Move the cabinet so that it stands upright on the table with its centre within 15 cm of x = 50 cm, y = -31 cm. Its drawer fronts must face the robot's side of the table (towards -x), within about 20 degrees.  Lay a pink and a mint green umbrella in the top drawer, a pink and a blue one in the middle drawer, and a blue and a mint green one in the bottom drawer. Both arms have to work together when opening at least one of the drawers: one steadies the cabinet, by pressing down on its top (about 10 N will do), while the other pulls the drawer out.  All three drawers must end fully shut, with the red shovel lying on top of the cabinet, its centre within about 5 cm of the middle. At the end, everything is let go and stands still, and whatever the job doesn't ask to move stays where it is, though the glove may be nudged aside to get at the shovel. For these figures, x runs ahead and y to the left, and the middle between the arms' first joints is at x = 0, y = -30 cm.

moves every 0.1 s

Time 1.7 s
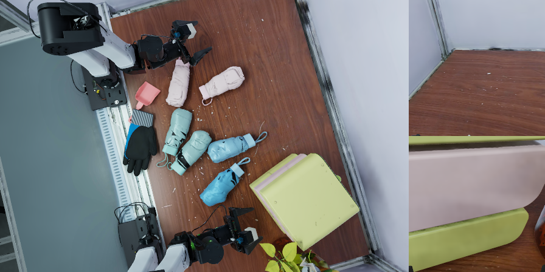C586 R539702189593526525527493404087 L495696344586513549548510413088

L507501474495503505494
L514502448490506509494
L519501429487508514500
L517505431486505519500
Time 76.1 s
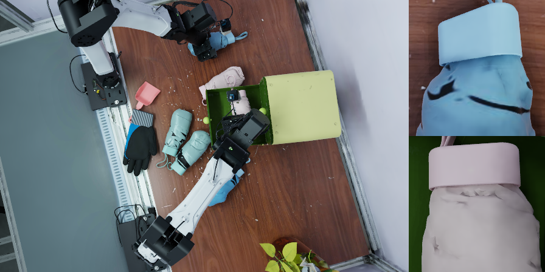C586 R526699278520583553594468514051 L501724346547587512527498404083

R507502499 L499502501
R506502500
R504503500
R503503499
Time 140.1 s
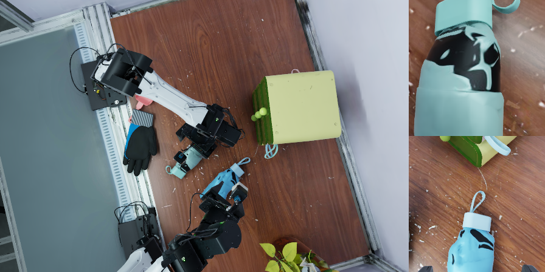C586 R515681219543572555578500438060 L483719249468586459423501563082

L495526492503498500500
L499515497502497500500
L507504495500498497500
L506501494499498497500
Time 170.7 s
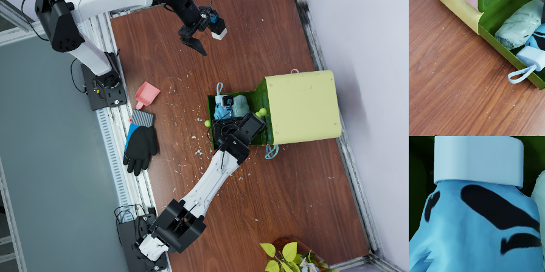C586 R512717276486586549599508514049 L501683328555571456439498421064

R501515495498501502490
R501508497
R500505498
R500505497
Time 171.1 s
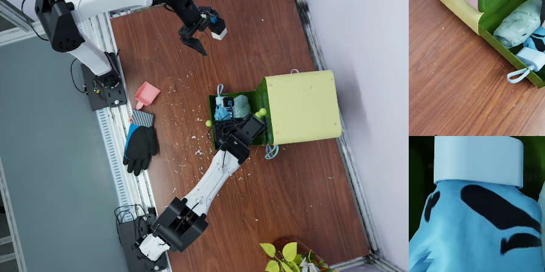C586 R512719275486586549599509514049 L501683328555571456439498421064

R499505497
R499504497
R499504497
R499504497
R500504497
R499504497
R499504497
R499504497
R499504497
R499504497
R499504497498500501514
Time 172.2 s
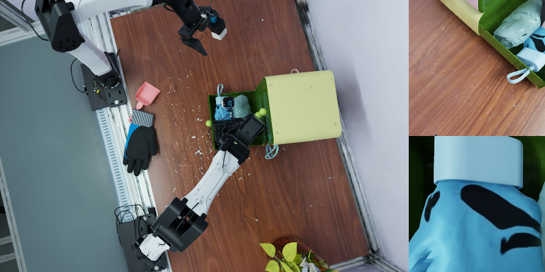C586 R512719275486586549599509514049 L501683328555571456439498421064

R499504497498500501513
R499504497498500501512
R498504497
R498504497
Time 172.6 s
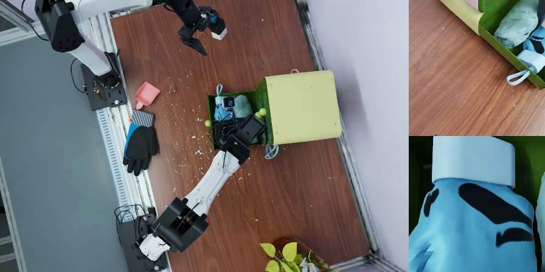C586 R513719275486586549599508514061 L501683328555571456439498421064

R498504497
R498498497498500500500
R498493497
R497480497498500499500
R497468497498500497500
R499449498499500496500
R501432499500501496500
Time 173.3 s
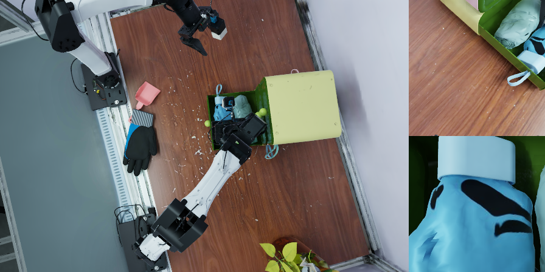C586 R512715275485587547599510513061 L501683328555571456439498421064

R496424499498506494500
R488425498495511493500
R468447491490525489500
R451469488487537485500
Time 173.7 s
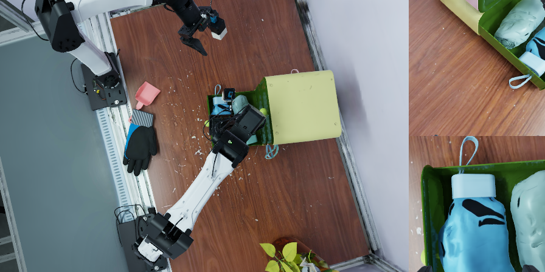C586 R508699275496590543600504502061 L501683328555571456439498421064

R442487483492547482500
R450493484501553477500
R470502485515558476500
R485507489527560476500
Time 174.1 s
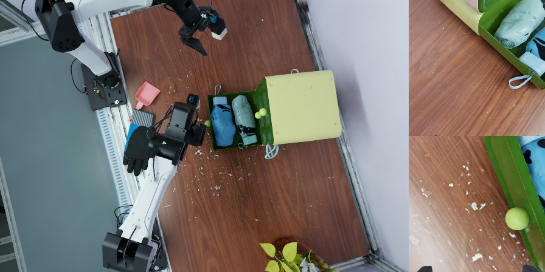C586 R483705268525592530593486465061 L501683328555571456439498421064

R507519503536556482500
R523527519544551487500
R541510528539537490500
R549495530530524492500
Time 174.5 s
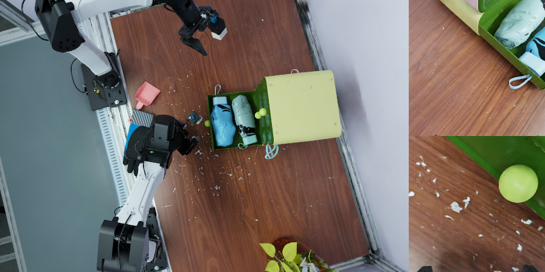C586 R485720266547581535570490429061 L501683328555571456439498421064

R547479527521514493500
R542475521516509493500
R532478518511505494500
R527483515508503495500
